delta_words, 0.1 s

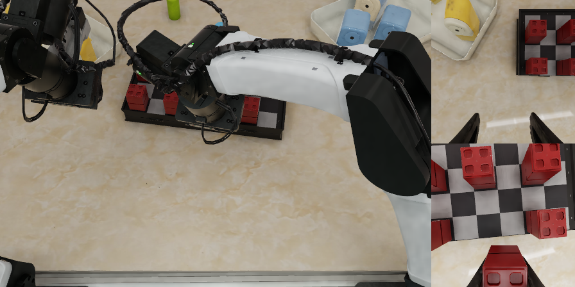R -5 627 438, 13 91 40, 97 -3 -25, 31. L -229 561 444, 6 89 46, 99 1 -14, 56. Camera 713, -1 85 52, 100 1 0

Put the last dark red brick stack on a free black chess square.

R left 10 down 1 away 21 tipaway 1 ccw 3 tipleft 1 close 4 L left 14 down 4 near 10 tipnear 1 cw 1 close 1
